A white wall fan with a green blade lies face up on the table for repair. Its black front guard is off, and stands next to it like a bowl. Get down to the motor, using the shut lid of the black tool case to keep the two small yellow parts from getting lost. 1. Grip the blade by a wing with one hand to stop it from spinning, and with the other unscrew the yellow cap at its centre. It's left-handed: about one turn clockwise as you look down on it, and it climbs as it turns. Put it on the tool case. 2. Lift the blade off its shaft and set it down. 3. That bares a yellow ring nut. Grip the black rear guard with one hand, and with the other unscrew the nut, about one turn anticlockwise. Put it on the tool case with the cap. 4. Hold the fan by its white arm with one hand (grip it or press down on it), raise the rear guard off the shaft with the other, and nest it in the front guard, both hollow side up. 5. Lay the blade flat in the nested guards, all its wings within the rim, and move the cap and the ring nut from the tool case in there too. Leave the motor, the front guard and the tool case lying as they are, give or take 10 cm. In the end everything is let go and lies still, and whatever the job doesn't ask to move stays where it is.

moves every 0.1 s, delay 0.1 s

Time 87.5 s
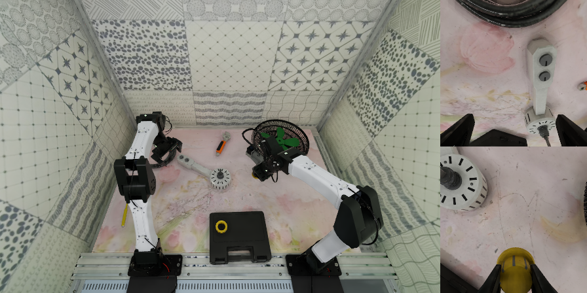C551 R545691365478591535578495562031 L445693384521598501563486576092

R506491534503504503490
R508491542503506504490
R507494532502505503490
R507494533503505503490
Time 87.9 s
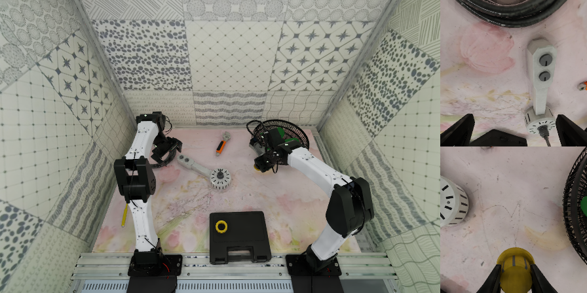C551 R549691377480590538583495556031 L445693384521598501563486576092

R506493535503505503490
R508492543503507504490
R506492534503505504490
R509494533502506503490
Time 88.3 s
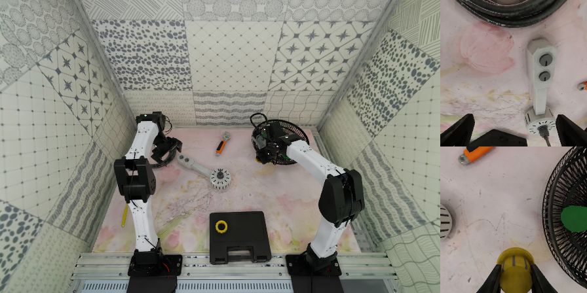C551 R551691386481589540586495552031 L445693384521598501563486576092

R508494534502506504490
R509493542502507504490
R508495530501506503490
R510497529500505503490
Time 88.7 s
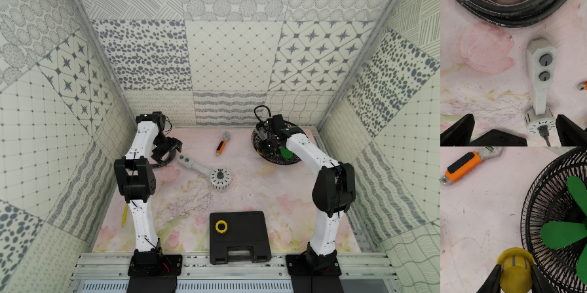C551 R556690400482587545589495545031 L445693384521598501563486576092

R510497530499505503490
R511496539500505503490
R509498528500504503490
R510504524498503502490
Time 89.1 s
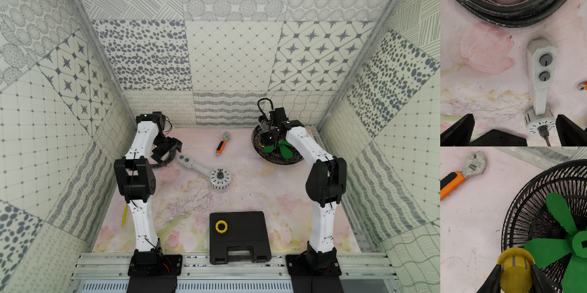C551 R559690412483586548591495541031 L445693384521598501563486576092

R508508525497502502490
R507507530498501502490
R507519527498501502490
R506529521497500502490
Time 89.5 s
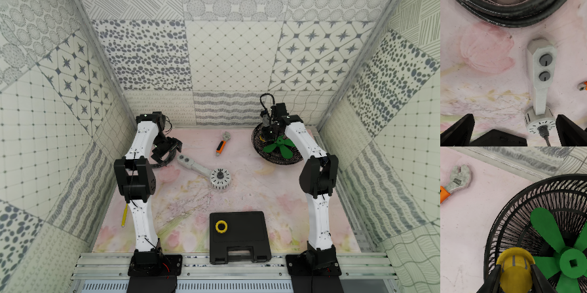C551 R562693422483586549592496538031 L445693384521598501563486576092

R502524512497499501490
R498526510
R495525508
R495521509
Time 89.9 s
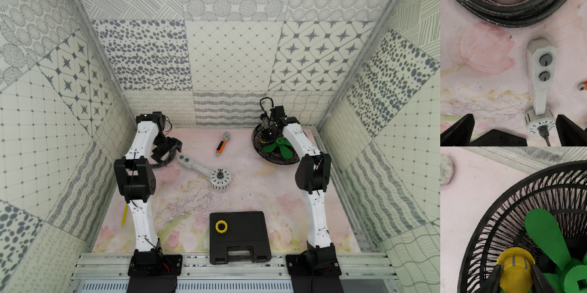C551 R563702425484588545592497538031 L445693384521598501563486576092

R494523508
R495519505
R496513504
R496507503
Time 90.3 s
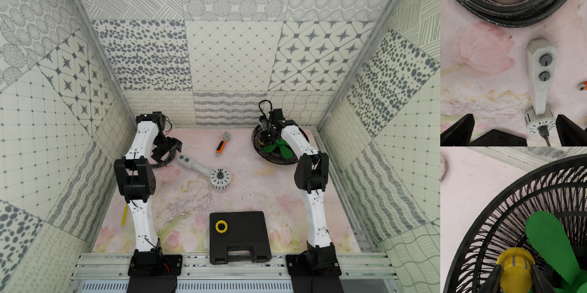C551 R563707426484587546592497538031 L445693384521598501563486576092

R496504502
R496504502
R497505501
R497505500499500502515
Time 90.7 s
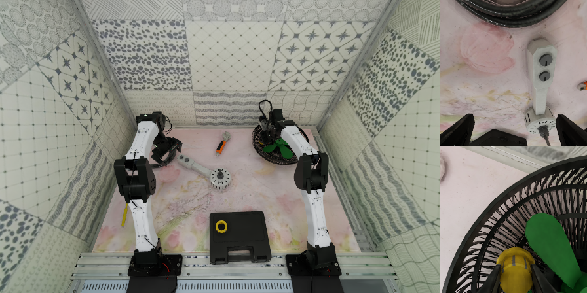C551 R563707427483587547592497539031 L445693384521598501563486576092

R498503500500500501515
R499501500500500501511
hold
hold
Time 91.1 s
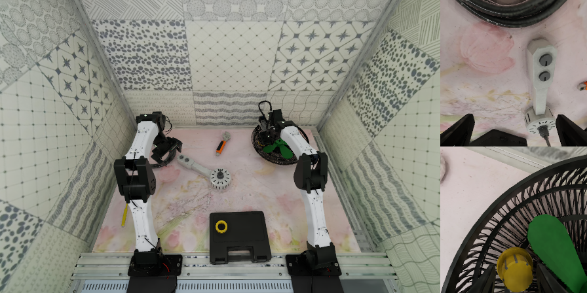C551 R562708427482587547592498539044 L445693384521598501563486576092

hold
R500498498
R501495498
R502486495
R503476493
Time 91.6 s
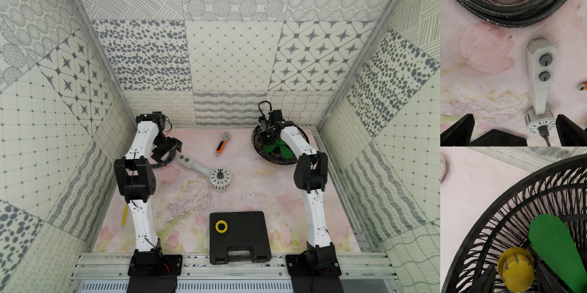C551 R562708427482587546592498539044 L445693384521598501563486576092

R501465483500499499505
R498454475500498499505
R493449466501495499508
R489448460502494499505
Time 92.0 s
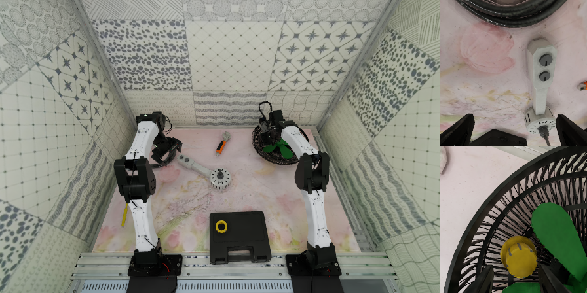C551 R563705421482589543592499540050 L445693384521598501563486576092

R485457461502493499500
R480469460502491498505
R479477461502491498505
R479481459502491498500
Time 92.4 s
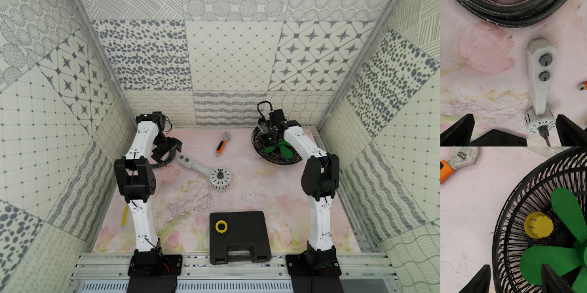C551 R558699408481590539589499547057 L445693384521598501563486576092

R485478473504493499500
R485474475506493499505
R485474474506493499505
R482477464504492499500
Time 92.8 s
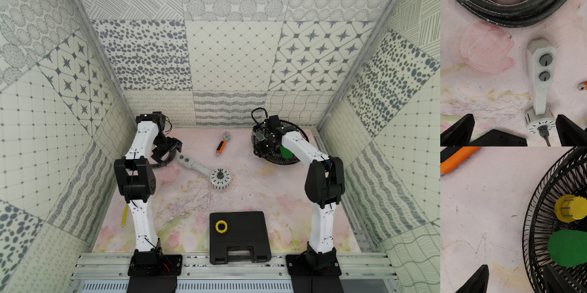C551 R552699398479591535585499553061 L445693384521598501563486576092

R485477474505493499500
R485477473505493499505
R486479472505493499505
R484481463504492499500
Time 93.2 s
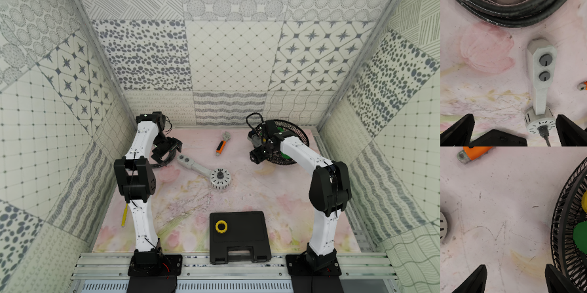C551 R547698388477591533580499559065 L445693384521598501563486576092

R486480472504493499500
R486480473504493499505
R486481472504494499505
R485485462503493499500
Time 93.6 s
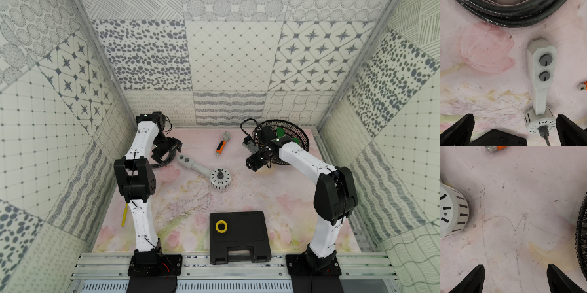C551 R542696379475592531576499565068 L445693384521598501563486576092

R487484470503494499500
R488483472504494500505
R488485471504494500505
R486488462502493499500
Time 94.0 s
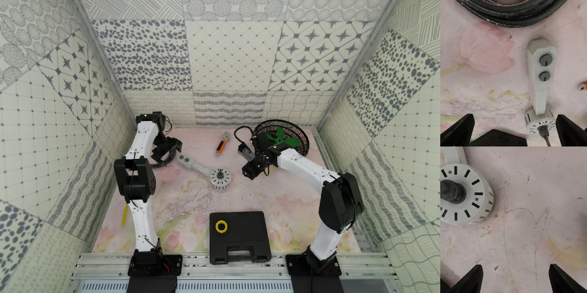C551 R536696368473592528569498572073 L445693384521598501563486576092

R487487470503495500500
R487486472503496500500
R489489469502496500500
R486490463502495500500
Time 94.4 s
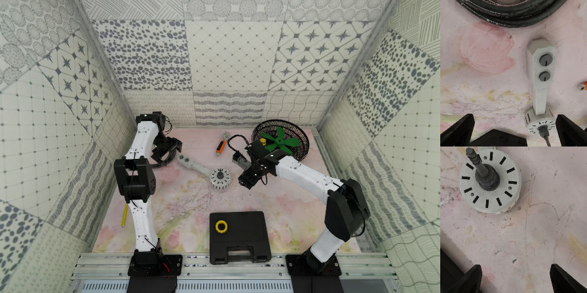C551 R530696357472593525563498578073 L445693384521598501563486576092

R489488471503496501500
R489488472503496501500
R488488472503496501500
R485490465503495501500
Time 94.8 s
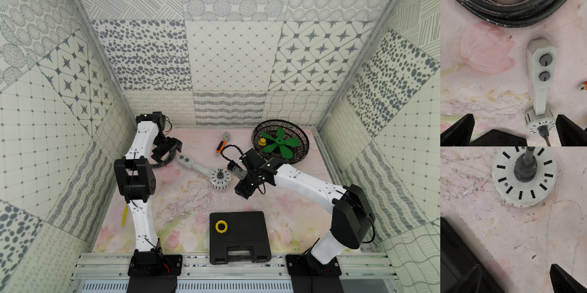C551 R526696347470593522557498582073 L445693384521598501563486576092

R488490472502496501500
R489489473502497502500
R489489472503497502500
R486491465503495501500
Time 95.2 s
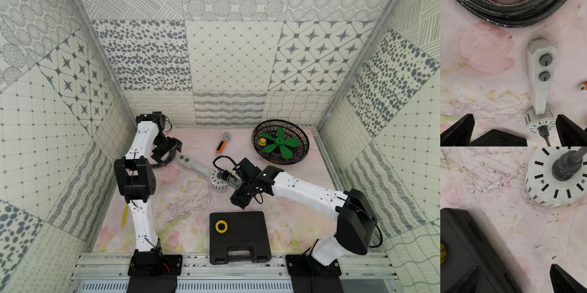C551 R520697336469593520551499586073 L445693384521598501563486576092

R489490472503496501500
R489490474502497502500
R489491473502497502500
R487491469503496502500
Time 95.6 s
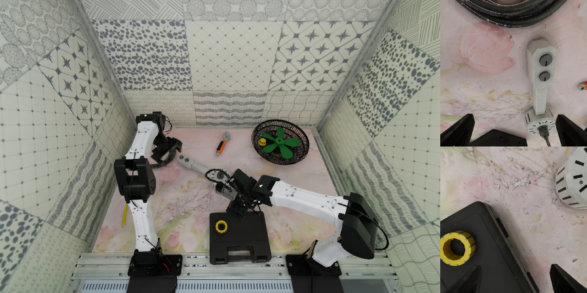C551 R515698325468593516543499590073 L445693384521598501563486576092

R488490473503496502500
R491489479503498503500
R494489485503500503500
R494490485503499503500
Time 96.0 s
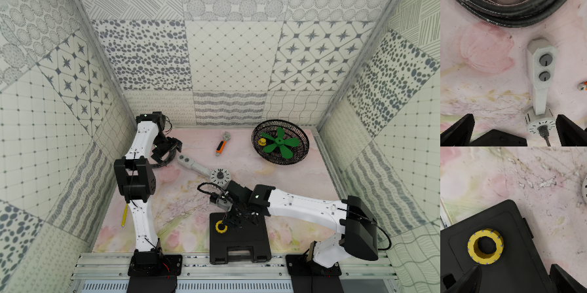C551 R510698317466593514537500593073 L445693384521598501563486576092

R494490486503499502500
R496489489503500502500
R497490492503500502500
R497490494502501502500
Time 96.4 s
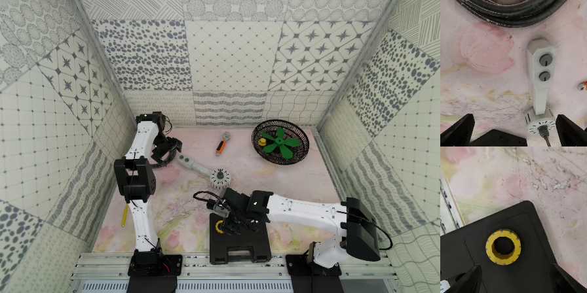C551 R508698311466593513534500594073 L445693384521598501563486576092

R497490495502501502500
R497490494503500502500
R497490494503500502500
R498490497503500502500
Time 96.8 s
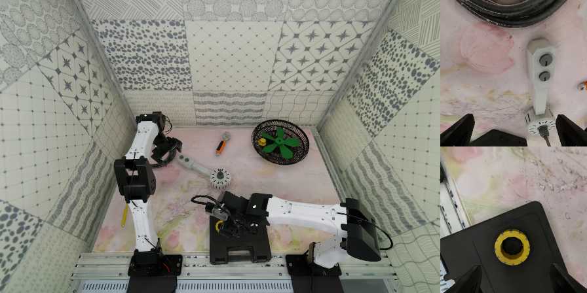C551 R506698308465593512532500595073 L445693384521598501563486576092

R499491500503501502500
R500491502503502502500
R500491502502502502500
R501491502502502502500
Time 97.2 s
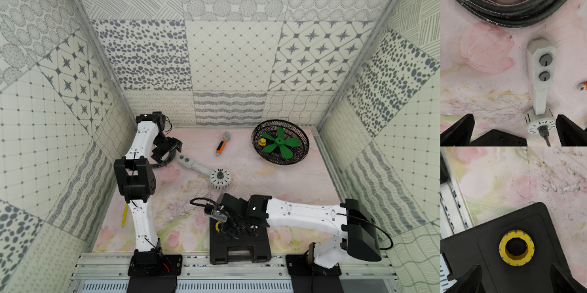C551 R506698308465593512532500595073 L445693384521598501563486576092

R501491502502501502500
R501491502502501502500
R501492501
R500494501
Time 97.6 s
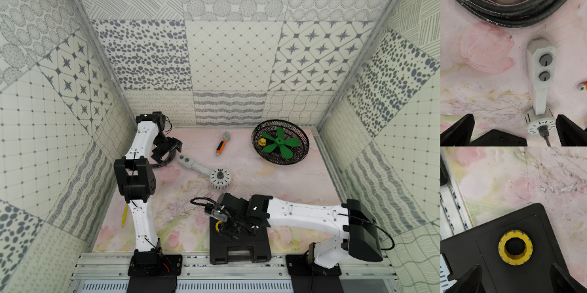C551 R506696308464592514533499594073 L445693384521598501563486576092

R500498500
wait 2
R500505500
R499509500
R497516501
